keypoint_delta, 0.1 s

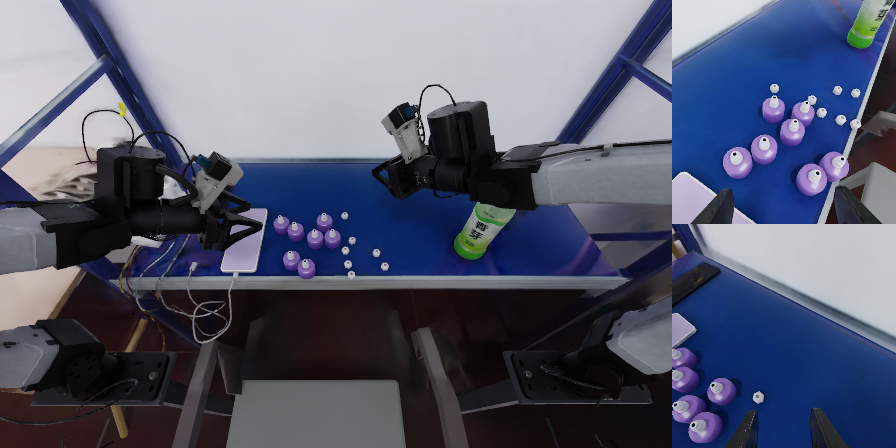R 92 385 426, -56 52 64, 78 7 62, 33. L -161 408 326, 77 50 40, 51 -11 -86, 60. Camera 550, 0 80 60, 100 1 0

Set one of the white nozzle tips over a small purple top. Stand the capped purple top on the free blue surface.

R482535503496501490484499491 L512522499506493469521491487
